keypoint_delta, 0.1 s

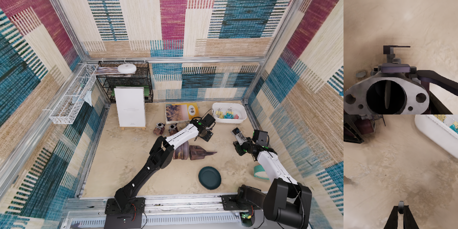R 379 805 416, -20 77 61, 86 -17 49, 6. L 211 859 515, 32 88 35, 75 -1 -66, 67. Camera 895, -1 78 63, 100 1 0

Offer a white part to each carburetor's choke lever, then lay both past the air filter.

R500500500506499503495501497 L499499500486500511510500489
